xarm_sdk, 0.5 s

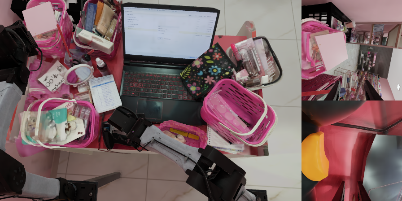R 265 81 17, 29 16 -94, 95 2 30, 21. L 531 446 261, 88 29 -37, 36 10 93, 40. Camera 125 -13 860, 28 4 -96, 4 -100 -3
right.set_servo_cartesian([264.9, 81.0, 17.3, 162.3, -8.3, 93.6])
right.set_gripper_position(190)
left.set_servo_cartesian([530.6, 446.1, 261.3, 111.8, -1.0, 107.9])
left.set_gripper_position(357)

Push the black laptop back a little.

right.set_servo_cartesian([303.6, 76.1, 7.9, 156.6, -6.7, 92.8])
right.set_gripper_position(19)
left.set_servo_cartesian([530.6, 446.1, 261.3, 111.9, -1.0, 107.9])
left.set_gripper_position(362)
